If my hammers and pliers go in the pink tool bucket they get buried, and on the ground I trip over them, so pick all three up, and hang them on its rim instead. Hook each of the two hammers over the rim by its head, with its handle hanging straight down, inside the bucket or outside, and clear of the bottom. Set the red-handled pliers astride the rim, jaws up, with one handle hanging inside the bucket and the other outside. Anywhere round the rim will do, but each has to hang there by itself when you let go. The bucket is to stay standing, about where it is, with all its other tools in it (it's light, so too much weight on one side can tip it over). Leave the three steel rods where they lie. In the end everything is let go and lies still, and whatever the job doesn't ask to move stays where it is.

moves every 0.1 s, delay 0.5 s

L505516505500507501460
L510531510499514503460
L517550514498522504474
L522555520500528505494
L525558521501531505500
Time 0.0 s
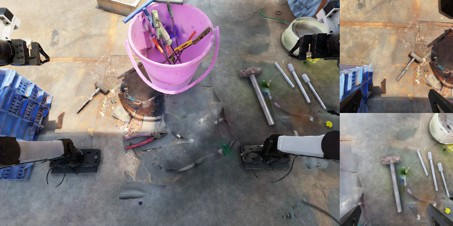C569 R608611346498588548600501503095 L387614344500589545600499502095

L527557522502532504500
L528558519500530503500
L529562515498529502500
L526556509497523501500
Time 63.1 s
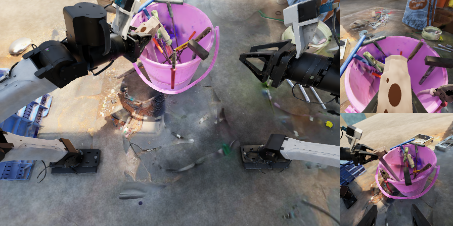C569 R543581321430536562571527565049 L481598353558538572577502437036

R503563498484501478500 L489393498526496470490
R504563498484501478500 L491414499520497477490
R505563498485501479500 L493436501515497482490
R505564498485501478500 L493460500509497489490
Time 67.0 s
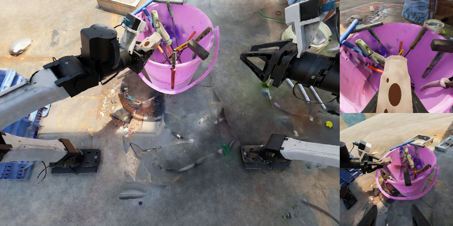C569 R543580321430535562571527565049 L481610353558539571577502436049

R504566499484501478500 L465466462497497503500
R504566499484501478500 L466464462498497502500
R503566499484501478500 L468468466498497502500
R502567499484501478500 L473478474498497502500
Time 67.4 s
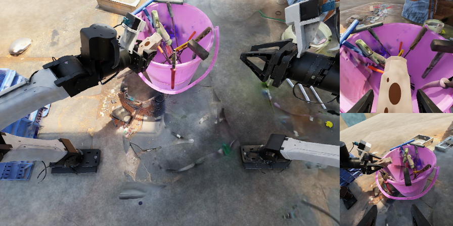C569 R543580321430535562571527565049 L481609352558540571577503436062

R502567499484501478500 L478484479498497502500
R502567499484501478500 L484493487497497502500
R502568499484501477500 L489497492497497502500
R502568499484501477500 L491501496497497502500
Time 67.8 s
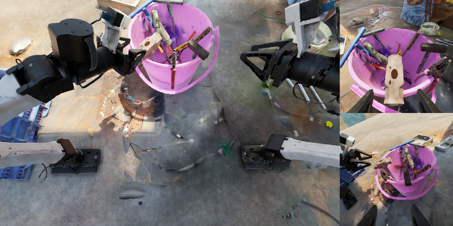C569 R543580321430535562571527565049 L474597342559538571576502435062

R503567500484501477500 L492501496498497502500
R503567499484501477500 L493499497498498501500
R503567499484501478500 L493499497498498501500
R503567499484501478500 L493499497498498501500
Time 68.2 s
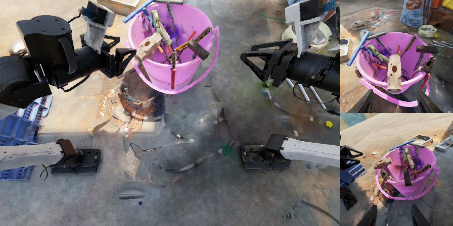C569 R543580321430535562571527565049 L469590337560537571576502435062

R503567499484501477500 L494499496
R502568499484501477500 L494498496
R502567499484501477500 L494498497
R503567499484501478500 L493498497
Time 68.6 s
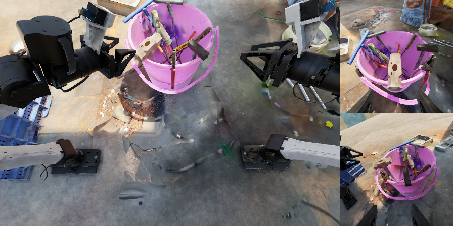C569 R543580321430535563571527565049 L469591337559539571576502435062

R503567499484501478500 L494498497
R503567499484501478500 L494498497
R502568499484501477500 L494498497
R502568499484501477500 L494498497
R505563498485501479500 L494498496
R506562497485501479500 L494498497
R505561497485501479500 L494498497
R505561497485501479500 L494498498
R506561497485501479500 L495497498
R506561497485501479500 L495497498
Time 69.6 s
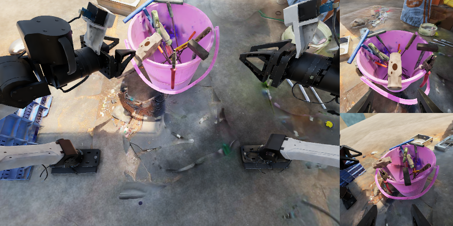C569 R543581321431536563572527564049 L469591337559539571576502435062

R506561497485501479500 L495497498
R506561497485501479500 L495497498
R506561497485501479500 L495498498
R506556496486500480500 L495497498
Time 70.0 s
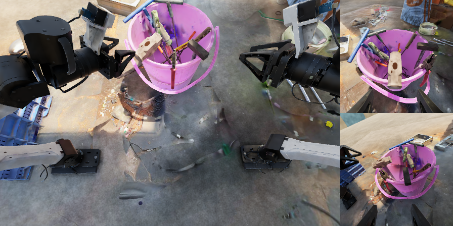C569 R543581321431536562572527564049 L468591336559540571576502435062

R509545495489500483500 L495498498
R511531493492500488500 L495497498
R512524492493500490500 L495497498
R512520491494500491500 L495497498
R512520491494500491500 L495497498
R512519492495500491500 L495497498
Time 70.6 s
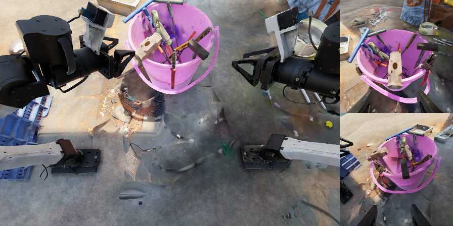C569 R541590322435546560574525562049 L468591336559540571576502435062

R512519493495500492500 L496498498
R512519493495500492500 L497499499
R512519492495500492500 L498500499
R511519492495499492500
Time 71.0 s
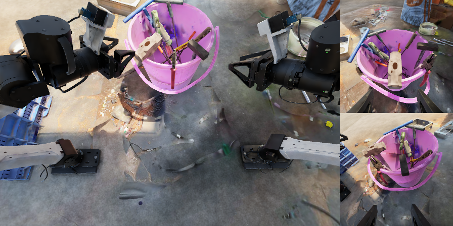C569 R541592322436549559575524562049 L468591336559540571576502435062

R511519492495500492500
R511519492495500492500
R511518492495499492500
R511518493495500492500
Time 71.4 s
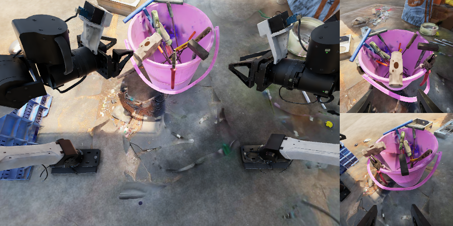C569 R541592322436549559575524561049 L467591336558540571577502436062

R511518492495500492500
R510518492495499492500
R511518493495500492500
R511518493495500492500
R511518492495499492500
R511518493495500492500
R511518492495499492500
R510518492495499492500
R511518492495499492500
R510518492495499492500
R510518492495499492500
R510518492495499492500
R510518492495499492500
R510518492495499492500
R510517492495499492500
R509515493495499493500
R506512494496499494500
R505509495497499496500
R504508496498500496500
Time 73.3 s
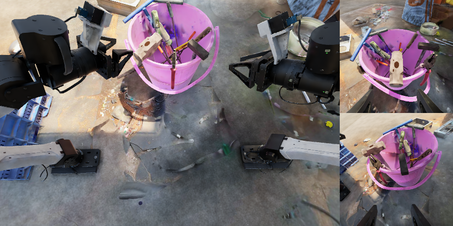C569 R541593322436550559575524561049 L467591336558540571577502437062

R504507497498500497500
R504507497498500497500
R504507497498500497500
R504507497498500497500
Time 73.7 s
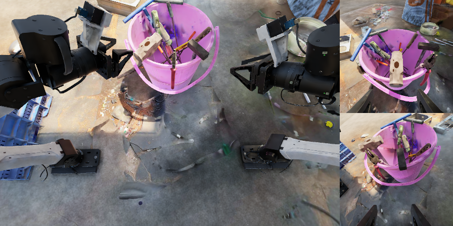C569 R543595321438554558576522561049 L467591336558540571577502437062

R504507497498500497500
R504507497498500497500
R504507497498500497500
R504507498498500497500
R504507498498500497500
R503507498498500497500
R503506497498500497500
R502506497498500497500
R503506498498500497500
R503505499
R502505499
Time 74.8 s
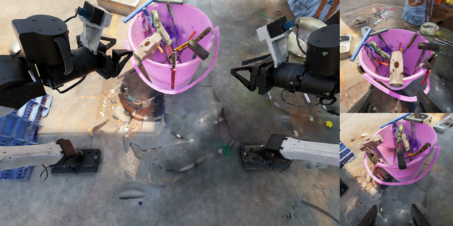C569 R543595321439554558576522561049 L467591336558540571577502437062

R502504498
R502504498
R502504499
R502504499
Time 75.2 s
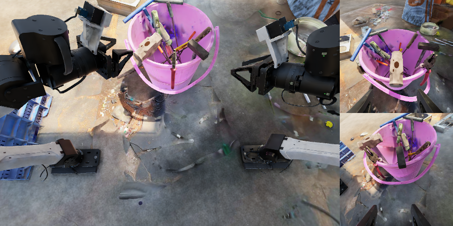C569 R543596321439555557576522561049 L467591336558540571577502437062

R501504498
R501504498
R502504499
R502504499
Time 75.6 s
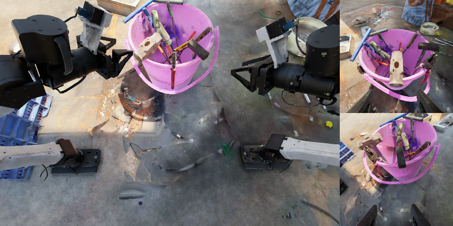C569 R543596321439555557577522560049 L467591336558540571577502437062

R502504499
R502504499
R502504499
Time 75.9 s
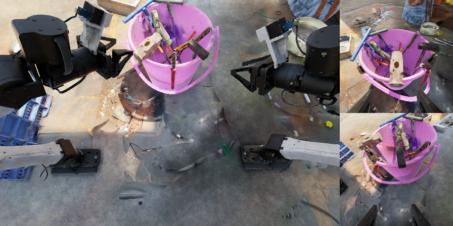C569 R543596321439555557577522560049 L467591336558540571577502437062

done
